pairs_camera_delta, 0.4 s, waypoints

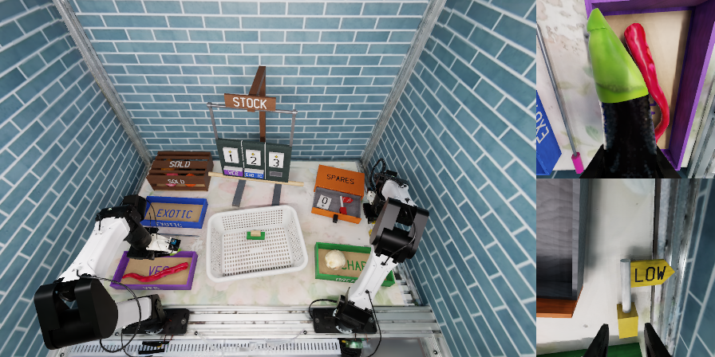R 434 175 944, 13 65 75, 99 -5 -13, 31. L -398 257 797, 0 64 77, -4 77 -64, 37. Camera 893, 1 -64 -76

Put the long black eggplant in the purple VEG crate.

R: grip=-1 | L: position x=-26 y=+19 z=+6 rotation rx=+0.5 ry=-2.7 rz=-2.7 grip=-5
